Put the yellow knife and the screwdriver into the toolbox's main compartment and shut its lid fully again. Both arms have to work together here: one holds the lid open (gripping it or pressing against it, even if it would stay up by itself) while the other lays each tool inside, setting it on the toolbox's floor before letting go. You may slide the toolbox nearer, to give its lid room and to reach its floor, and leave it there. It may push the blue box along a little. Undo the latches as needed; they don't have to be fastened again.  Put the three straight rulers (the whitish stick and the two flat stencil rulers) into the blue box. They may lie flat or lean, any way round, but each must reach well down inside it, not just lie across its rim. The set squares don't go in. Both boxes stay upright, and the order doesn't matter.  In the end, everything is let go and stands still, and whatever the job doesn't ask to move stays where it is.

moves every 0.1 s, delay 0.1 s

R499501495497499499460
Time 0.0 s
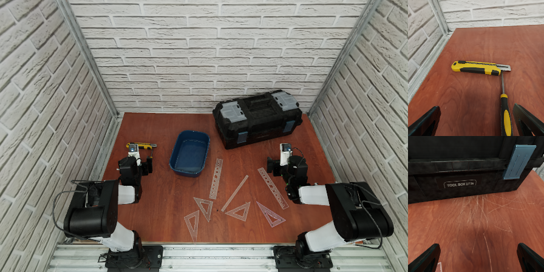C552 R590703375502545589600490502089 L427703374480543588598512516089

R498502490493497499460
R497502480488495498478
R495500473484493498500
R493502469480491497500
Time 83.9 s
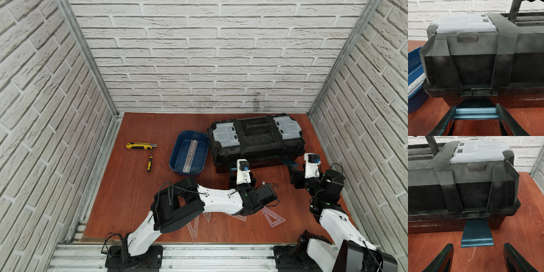C552 R601691356489540591599506510057 L538694354487528595599503513048

R486471507493507528500
R487470507494509528500
R487470507494509528500
R488470507494510528500
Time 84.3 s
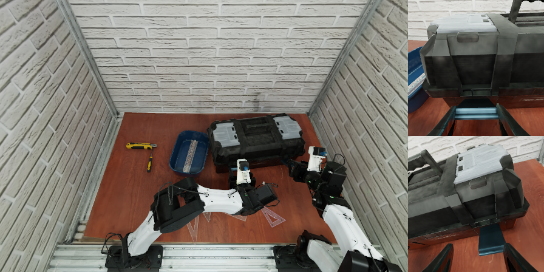C552 R598684358484543589595531503057 L538694354487528595599502513048

R490469508494510528500
R489468508494511528500
R489469509494511528500
R487471509494511528500
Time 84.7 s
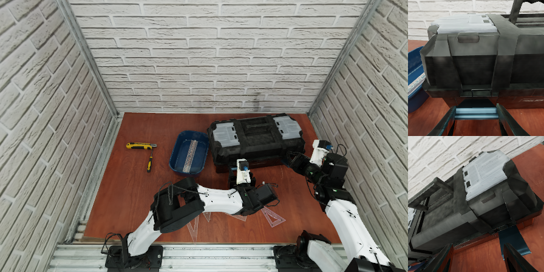C552 R594675361480543588584554493057 L538694354487528595599502513048

R486473511494511528500
R484475513494511528500
R481477516494511528500
R479478519495511528500
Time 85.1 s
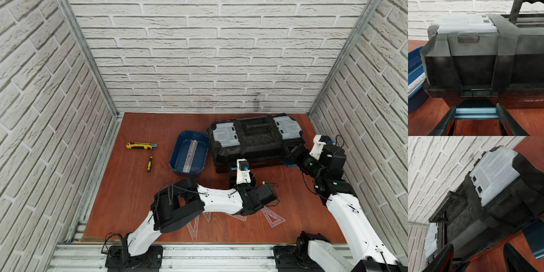C552 R589669364476543587566573482057 L538694354487528595599502513048

R473482523495512527500
R470485527496512527500
R480485522499510520500
R481483524501511519500
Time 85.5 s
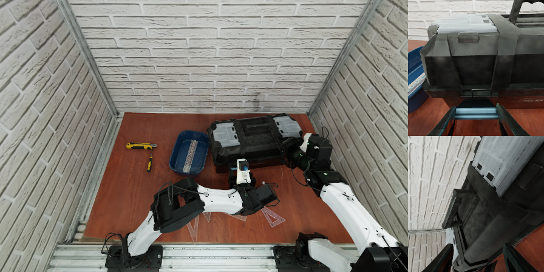C552 R579669369472546584545584469057 L538694354487528595599502513048

R478480528503512519500
R476479527504510517500
R475480529504510519500
R475479531503512520500
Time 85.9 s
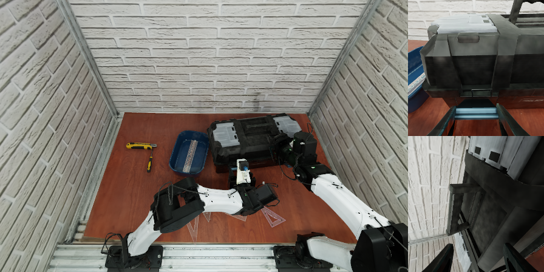C552 R571671375471546584529588462057 L538694354487528595599502513048

R476478529504510518500
R479481531505508515500
R486484531505508512500
R488486532505506509500
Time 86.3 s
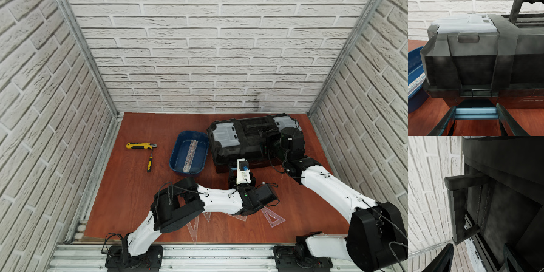C552 R563671382471544585514590458057 L538694354487528595599502513048

R489485526506505507500
R491486521506503505500
R493488519505502504500
R494489519505502503500
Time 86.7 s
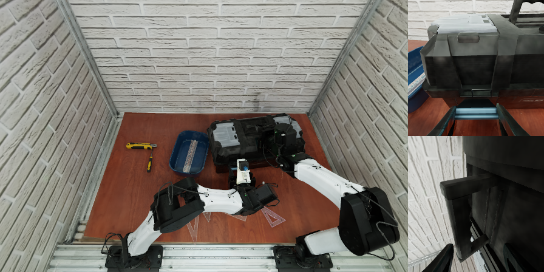C552 R561672388472542586508591458057 L538694354487528595599502513048

R494490517504501502500
R495492515504501502500
R495493514503501501500
R495494514503501501500
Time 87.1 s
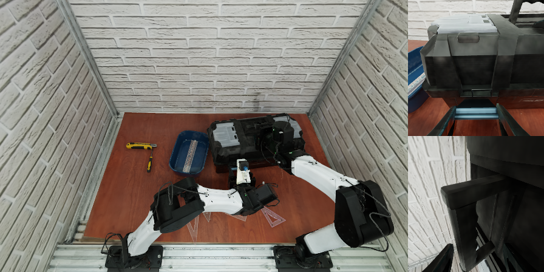C552 R560672392472540587507591460057 L538694354487528595599502513048

R495495514
R496495511
R497495508
R497495505
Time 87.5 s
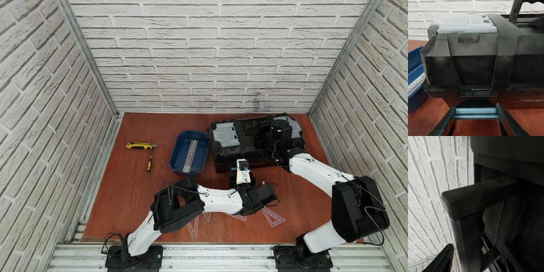C552 R559672394472539588506592461057 L538694354487528595599502513048

R497495505
R497495504
R498495503
R499495502
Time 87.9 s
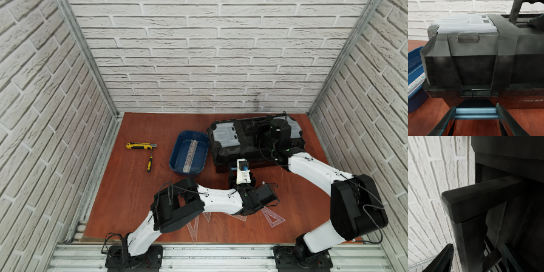C552 R559672395472539588506592461057 L538694354487528595599502513048

R500495501
R500496501
R500498500
R500498500
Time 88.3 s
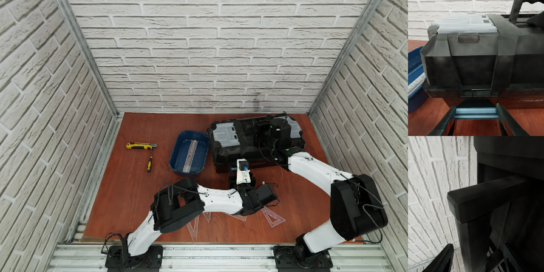C552 R558671395473539588506592461057 L538694354487528595599502513048

R500498500
R500498500
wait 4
R500499500500500500492
R500499500500500500492
R500499500500500500484
R500499500500500500484
R500499500500500500484
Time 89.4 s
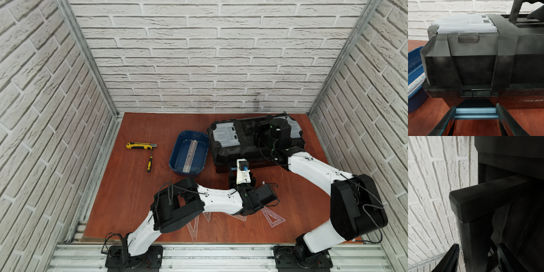C552 R558671395473539588506592462040 L538694354487528595599502513048

R500499500500500500484
R500500500500500500484
R500500500500500500485
R500502499499500500486
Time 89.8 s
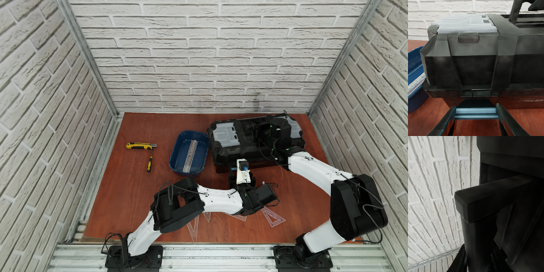C552 R558670396473538588506592462022 L538694354487528595599502513048

R500502499499500500492
R500501499499500500492
R500501499499500500492
hold
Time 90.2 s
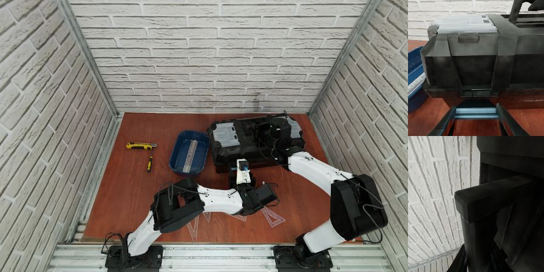C552 R558670396473538588506592462022 L538694354487528595599502513048

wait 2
R500499501498500500490
R499497503496500500490
R499493508493500499490
R498489511491500499490
R497486513490500499490
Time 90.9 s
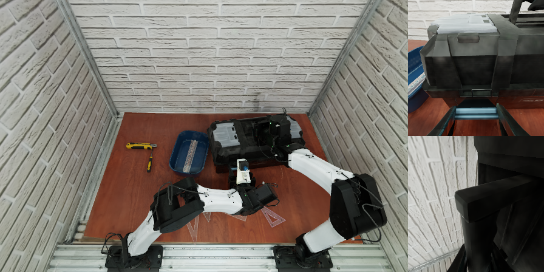C552 R558670396474545586507589456022 L538693354487528595599501513048

R497482515492499500490
R497478517494499500490
R497474518496499501490
R496471519498499501490
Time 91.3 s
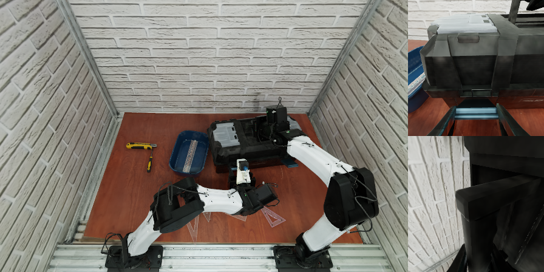C552 R558671398476560576509580440022 L538693354487528595599501513048

R496467521500499501490
R497466519505499502490
R497466517509499503490
R497465516513499503490
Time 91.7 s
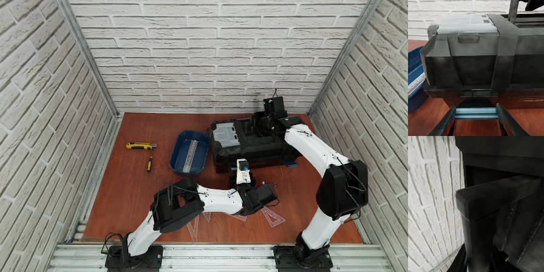C552 R558672399477570568510571430022 L538693354487528595599501513048

R497465516514499503490
R497465516514499503490
R497465516514499503490
R497465516513499503490
R497466516513499503490
R496466516513499503490
R495467515514499503490
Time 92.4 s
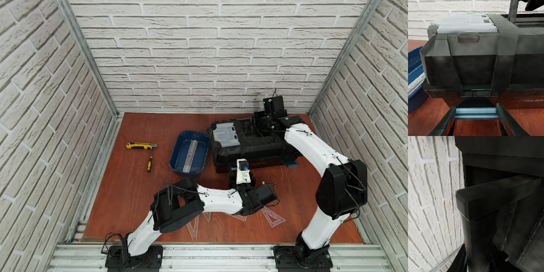C552 R558671400477571567510570430022 L538693354487528595599501513048

R495468514513499503490
R496470514512499503490
R497472513512499503490
R497475512511499503490
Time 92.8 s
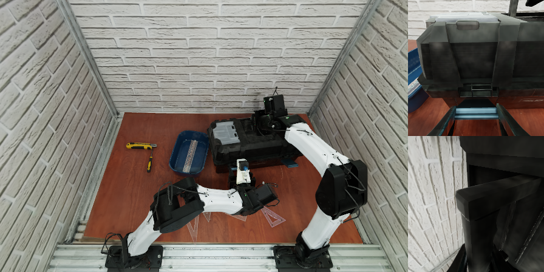C552 R558669401477569569510572431022 L538693354487528595599501513048

R497480509509499502490
R497482508509499502490
R497482508509499502490
R497482508509499502490
R497483508508499502490
R497483508508499502490
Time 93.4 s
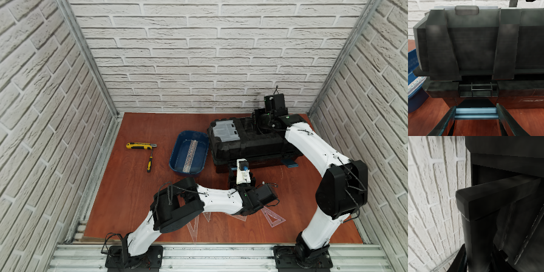C552 R558668401477568570510573432022 L538693354487528595599501513048

R497484508508499502490
R497484508508499502490
R497484508508499502490
R497486507507499502490
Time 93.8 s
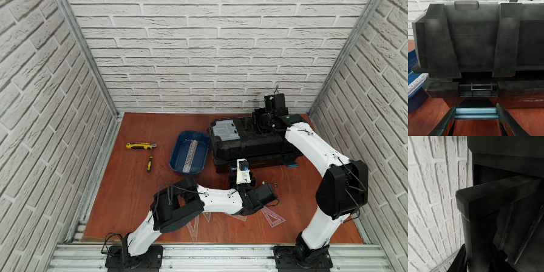C552 R558667402477567571510574433022 L538693354487528595599501513048

R497487506506499502490
R497488506506500502490
R497488506506500502490
R498488506506500502490
R498489506506500502490
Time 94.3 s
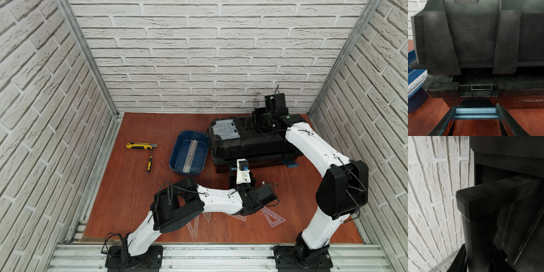C552 R558667402476566571510575434022 L538693354487528595599501513048

R498489506506500502490
R498490506505500502490
R498492506505500502490
R498493506505500501490
